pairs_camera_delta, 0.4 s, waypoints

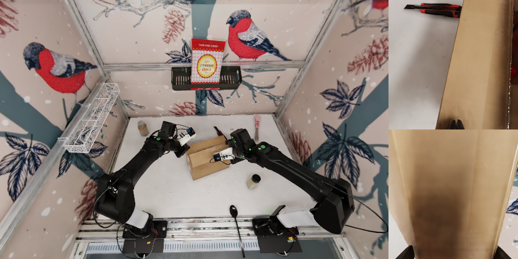R 180 103 809, -22 5 97, -28 -96 -2, 68. L -34 96 832, 58 19 80, 52 67 -53, 0. Camera 874, -1 -64 -77

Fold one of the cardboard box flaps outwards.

R: position x=-1 y=-7 z=-8 rotation rx=+13.1 ry=-4.1 rz=+3.2 grip=-5 | L: position x=-2 y=+8 z=+2 rotation rx=-2.6 ry=-0.6 rz=+0.5
